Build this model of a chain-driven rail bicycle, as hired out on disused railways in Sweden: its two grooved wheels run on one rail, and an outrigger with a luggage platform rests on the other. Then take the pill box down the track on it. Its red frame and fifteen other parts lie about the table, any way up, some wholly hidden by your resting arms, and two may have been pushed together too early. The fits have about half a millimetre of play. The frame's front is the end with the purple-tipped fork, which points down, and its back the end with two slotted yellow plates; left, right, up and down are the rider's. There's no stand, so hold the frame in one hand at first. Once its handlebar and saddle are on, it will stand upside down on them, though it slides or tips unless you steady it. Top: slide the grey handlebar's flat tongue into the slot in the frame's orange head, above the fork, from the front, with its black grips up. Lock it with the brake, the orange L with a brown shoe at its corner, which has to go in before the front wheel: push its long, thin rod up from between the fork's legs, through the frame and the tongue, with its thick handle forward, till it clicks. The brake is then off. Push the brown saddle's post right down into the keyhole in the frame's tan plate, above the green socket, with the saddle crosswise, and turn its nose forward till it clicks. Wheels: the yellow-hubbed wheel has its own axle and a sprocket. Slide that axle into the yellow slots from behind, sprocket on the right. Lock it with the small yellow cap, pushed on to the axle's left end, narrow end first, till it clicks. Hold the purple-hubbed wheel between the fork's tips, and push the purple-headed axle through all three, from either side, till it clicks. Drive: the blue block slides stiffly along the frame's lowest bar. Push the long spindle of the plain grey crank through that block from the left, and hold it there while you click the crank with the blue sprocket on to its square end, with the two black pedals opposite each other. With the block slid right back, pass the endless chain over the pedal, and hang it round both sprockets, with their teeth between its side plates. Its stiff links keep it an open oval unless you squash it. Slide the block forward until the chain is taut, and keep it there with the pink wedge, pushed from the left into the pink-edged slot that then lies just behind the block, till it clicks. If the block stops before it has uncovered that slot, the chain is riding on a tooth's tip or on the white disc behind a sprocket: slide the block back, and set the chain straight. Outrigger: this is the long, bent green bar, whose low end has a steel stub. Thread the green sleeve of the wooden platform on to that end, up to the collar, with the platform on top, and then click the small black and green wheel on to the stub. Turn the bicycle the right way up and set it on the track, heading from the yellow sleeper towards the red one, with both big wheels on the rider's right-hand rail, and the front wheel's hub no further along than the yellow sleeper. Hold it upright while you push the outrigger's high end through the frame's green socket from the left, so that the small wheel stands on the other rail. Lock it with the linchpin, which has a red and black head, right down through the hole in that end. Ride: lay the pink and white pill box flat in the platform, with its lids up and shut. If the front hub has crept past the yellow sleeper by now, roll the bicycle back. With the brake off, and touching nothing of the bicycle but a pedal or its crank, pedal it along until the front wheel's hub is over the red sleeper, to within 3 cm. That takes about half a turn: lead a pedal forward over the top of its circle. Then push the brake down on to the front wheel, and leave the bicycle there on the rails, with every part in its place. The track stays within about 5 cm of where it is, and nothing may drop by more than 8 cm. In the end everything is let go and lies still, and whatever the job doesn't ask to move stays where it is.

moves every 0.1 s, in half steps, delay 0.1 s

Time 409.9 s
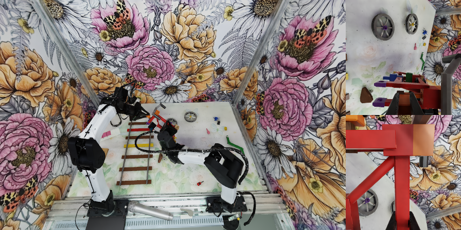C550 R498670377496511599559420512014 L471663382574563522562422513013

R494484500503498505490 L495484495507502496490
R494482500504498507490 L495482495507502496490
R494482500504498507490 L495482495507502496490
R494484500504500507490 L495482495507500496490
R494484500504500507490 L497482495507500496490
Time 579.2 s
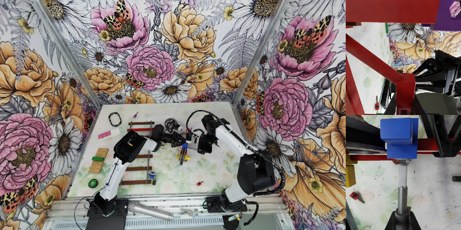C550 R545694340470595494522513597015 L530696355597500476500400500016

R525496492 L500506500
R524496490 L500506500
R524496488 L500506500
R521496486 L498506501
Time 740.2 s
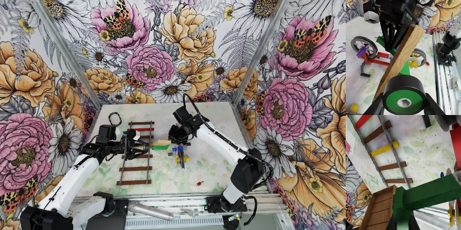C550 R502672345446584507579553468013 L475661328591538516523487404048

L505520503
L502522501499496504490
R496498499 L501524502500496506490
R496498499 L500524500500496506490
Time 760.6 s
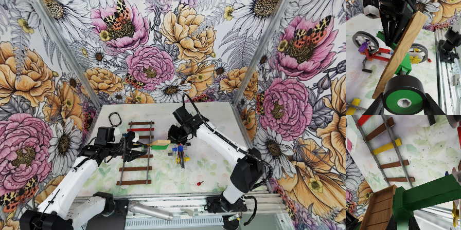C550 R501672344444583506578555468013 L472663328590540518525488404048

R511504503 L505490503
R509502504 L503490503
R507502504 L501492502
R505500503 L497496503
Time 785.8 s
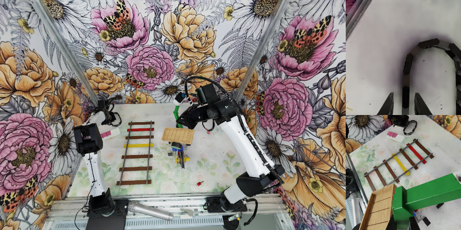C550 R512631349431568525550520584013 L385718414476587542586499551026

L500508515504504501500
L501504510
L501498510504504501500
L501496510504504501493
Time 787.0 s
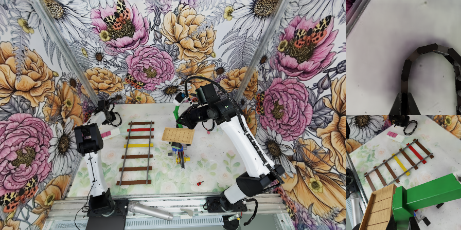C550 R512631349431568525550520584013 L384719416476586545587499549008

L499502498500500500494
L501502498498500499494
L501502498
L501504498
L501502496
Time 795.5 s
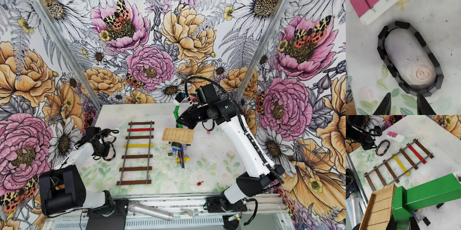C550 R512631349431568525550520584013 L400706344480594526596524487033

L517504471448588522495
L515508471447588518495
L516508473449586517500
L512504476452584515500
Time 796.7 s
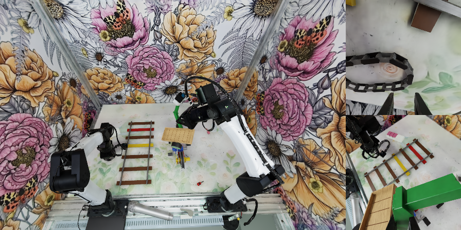C550 R512631349431568525550520584013 L406710339477597497531504405026

L499492488488508503500
L499492488490506503500
L499492488490506503500
L499492490492504502500
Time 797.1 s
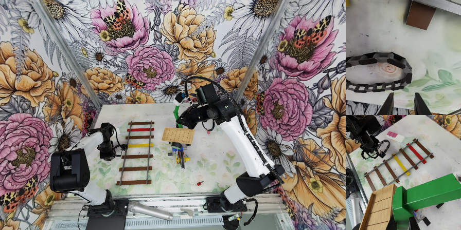C550 R512631349431568525550520584013 L406710338476597496528502404026

L500496492494502500500
L500498494
L501500496
hold
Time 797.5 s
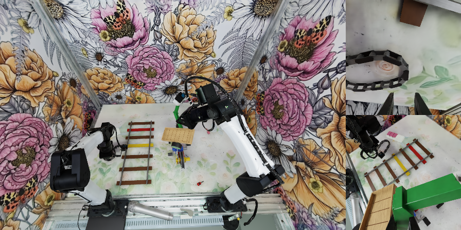C550 R512631349431568525550520584013 L406709337476597493526499403026

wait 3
L498510501
L496520501
L496532499501500502500
L495542495
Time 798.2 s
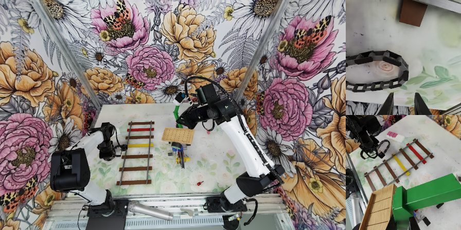C550 R512631349431568525550520584013 L406710338476597493526500403026

L494544491
L492538494
L491532498
L491528496
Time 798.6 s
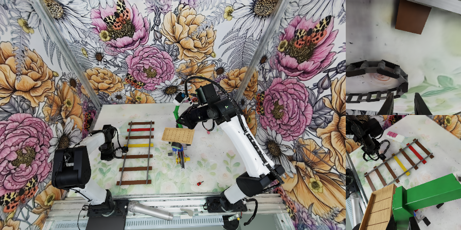C550 R512631349431568525550520584013 L406715337476597492525499403026

L490528494
L490528492
L490528492
L492522492
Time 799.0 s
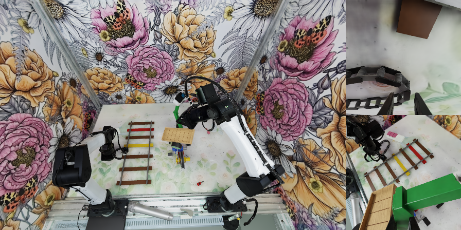C550 R512631349431568525550520584013 L405718338476597493525499403026

L494516491
L494510491
L496510491498500501493
L495510489498500501493
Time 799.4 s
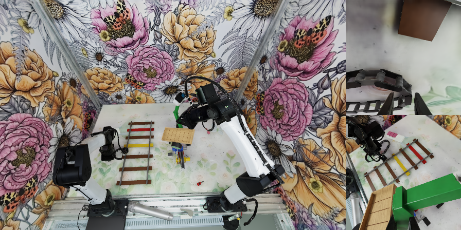C550 R512631349431568525550520584013 L405719338475597494525500403024

L495510489
L496508491
L497504497
hold
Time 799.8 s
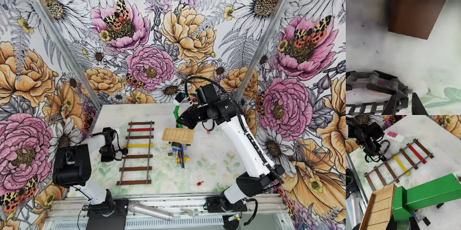C550 R512631349431568525550520584013 L404720337475597493525499403020

L500500500500500500481
L499500498500500500481
L499500498500500500492
L501500498500500500493
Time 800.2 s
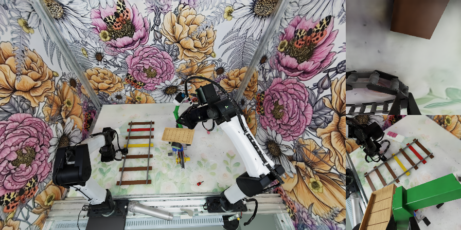C550 R512631349431568525550520584013 L404720337475597493525500403009

L501500498500500500493
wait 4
L501490498
L501480498
L501460498
L499442498
L501440504
L499444513
L504460514506498498493
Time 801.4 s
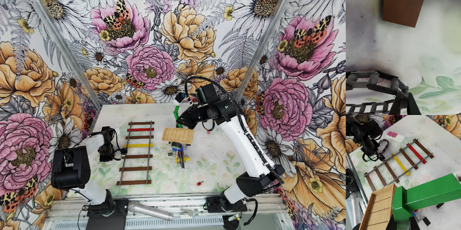C550 R512631349431568525550520584013 L405716335475597491525498403009

L508470516508498498493
L529468534519494493493
L550462551530490488493
L575454567540486479493
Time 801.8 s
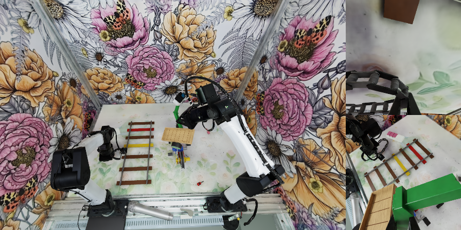C550 R512631349431568525550520584013 L405714335476597491526498403009

L593450579547484473493
L602452581552486468493
L607456578553488464493
L607460569550492462493
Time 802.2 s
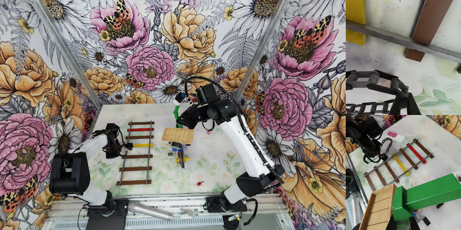C550 R512631349431568525550520584013 L418710342485599507530511405009

L606468559548496461493
L609468552545500459493
L611462552545504457493
L616450550546506453493
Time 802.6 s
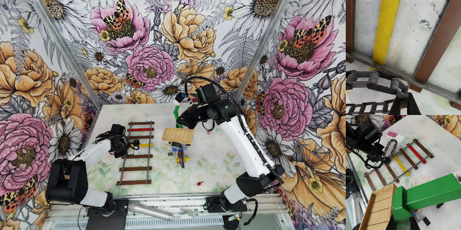C550 R512631349431568525550520584013 L432709346500597524532523408009

L622442549547508451493
L627434537546512445493
L629430528545514441493
L624426509541512436493
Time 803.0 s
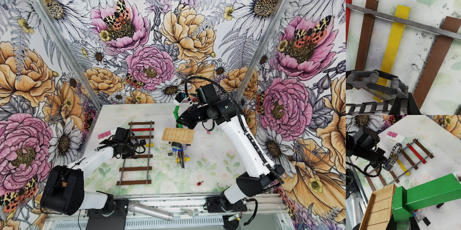C550 R512631349431568525550520584013 L447707348519591538532530410009

L622424493538512432493
L615420474535514429493
L612416463532516425493
L605416452528518425493
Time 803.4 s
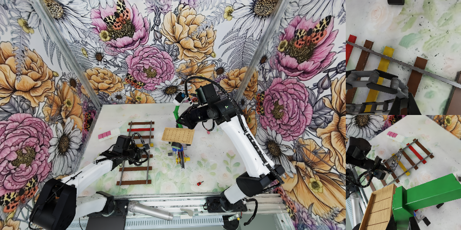C550 R512631349431568525550520584013 L461704341543578545536531412009

L601414445526522425493
L593414437522526426493
L585414428520530427493
L582416433519534431493
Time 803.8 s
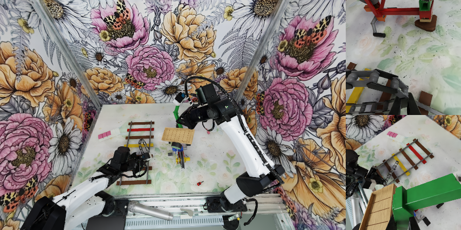C550 R512631349431568525550520584013 L472701328567560544537525411009

L581420438519536437493
L595428461521540447493
L604434479525542452493
L608442493528540458493
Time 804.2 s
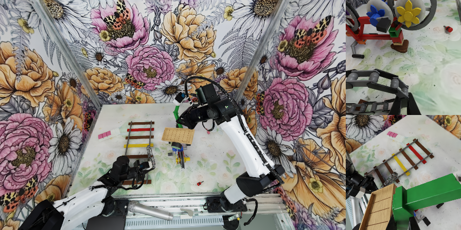C550 R512631349431568525550520584013 L482701317584544533528518406008

L602446496533536460493
L587424502539530459493
L574416508537524459493
L555410515534516462493
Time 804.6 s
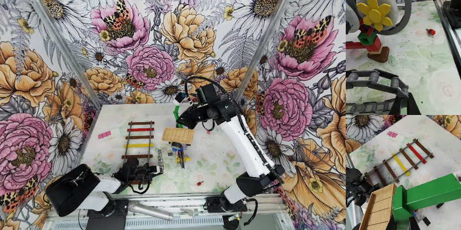C550 R512631349431568525550520584013 L492707313590540519514516402008

L543416514529512468493
L532424510524510473493
L529436509519510478493
L526442506516510481493
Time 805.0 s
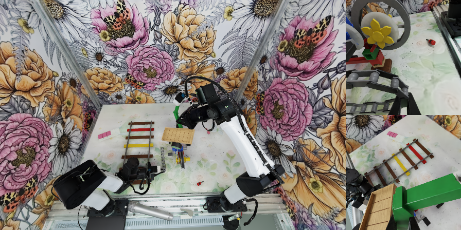C550 R512631349431568525550520584013 L495703314593532520513521403008

L526444506516508481493
L522450507514506484493
L514464505511504487493
L507476504506502492493
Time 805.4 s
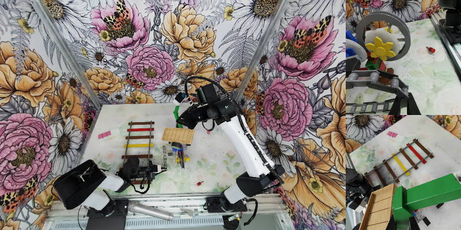C550 R512631349431568525550520584013 L498698315595526518511525404008

L502488501
L501496502
hold
hold
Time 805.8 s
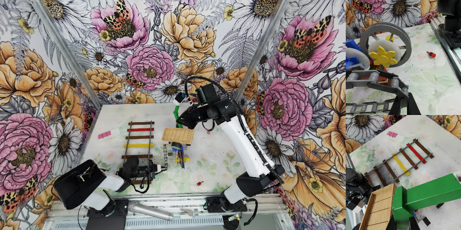C550 R512631349431568525550520584013 L499696315596523517511527404008

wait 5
L496500501502500499493
L494498502506502498493
L494498500507502496493
L493496498507504496493
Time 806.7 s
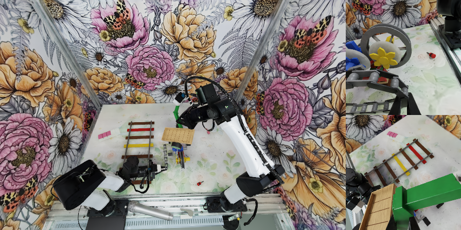C550 R512631349431568525550520584013 L499695315596522517511527404008

L497500497506502498493
L498508494
L509510496
L516510498
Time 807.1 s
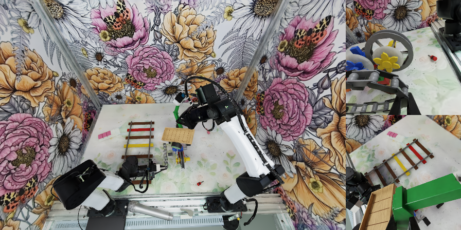C550 R512631349431568525550520584013 L499694316597520517511529405008

L523510500
L526508506
L527508508
L525508508
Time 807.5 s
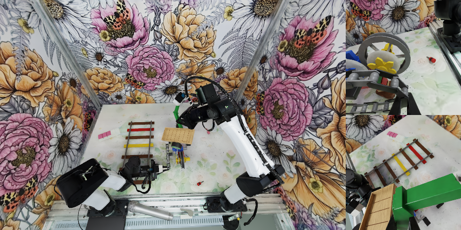C550 R512631349431568525550520584013 L502694315597520516509530405008

L519508508
L515508509
L515508509
L516510506
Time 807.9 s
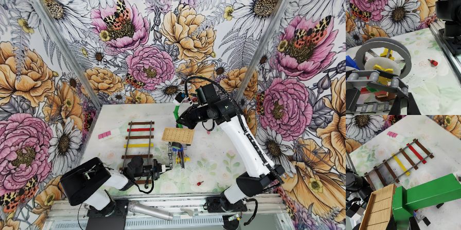C550 R512631349431568525550520584013 L506693315597520516510531405008

L512510505
L512510505
L512512505
L510512506
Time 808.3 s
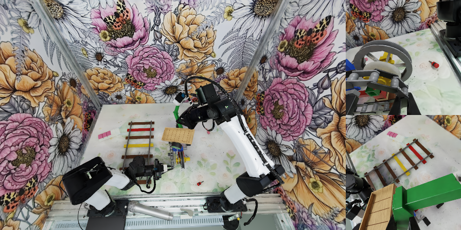C550 R512631349431568525550520584013 L508693316597519516510531405008

L505514505
L502512506
L501514504
L501512504
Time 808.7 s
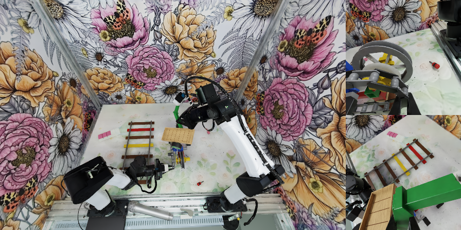C550 R512631349431568525550520584013 L508693316597520517510531405008

L501512504
L501508502
hold
hold
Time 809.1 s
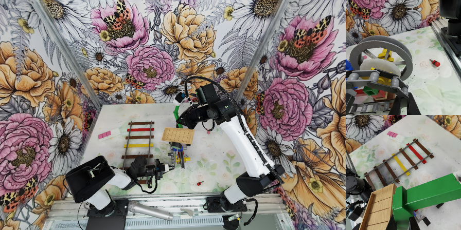C550 R512631349431568525550520584013 L508695316596521517511530405008

hold
hold
hold
hold
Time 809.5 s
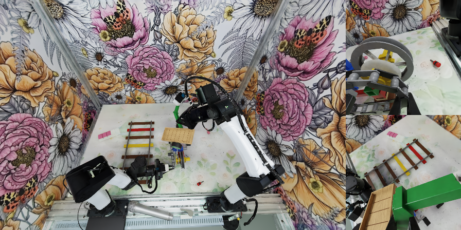C550 R512631349431568525550520584013 L509695316596521518511531405008

L504500499
L508500500
L513500501
L515500502
L511500503
L513500503
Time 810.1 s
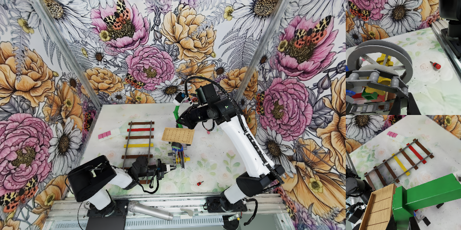C550 R512631349431568525550520584013 L511694316596520517510531405008

L513500503500498500493
L513502501
L509502502
L507500504
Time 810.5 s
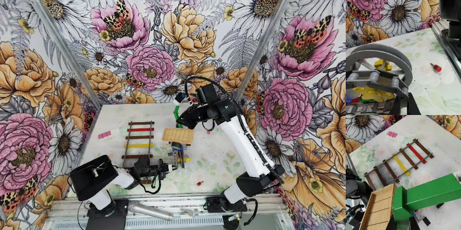C550 R512631349431568525550520584013 L513694316596520517510531405008

L505500505
L503500503
hold
hold
